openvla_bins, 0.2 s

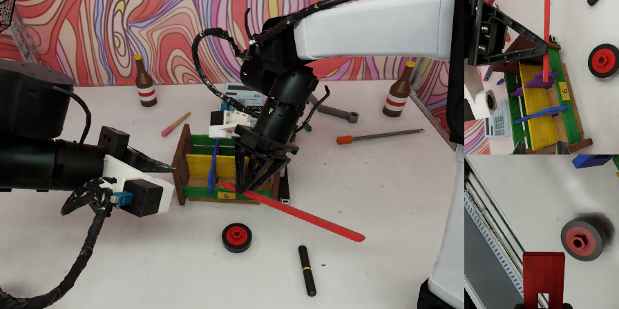R 24 50 487, -40 89 22, 58 6 81, 24. L -97 31 432, 75 14 65, -26 96 9, 22. Camera 495, -3 -74 -68

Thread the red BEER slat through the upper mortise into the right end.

128 128 128 130 128 128 0 128 128 128 128 128 128 58
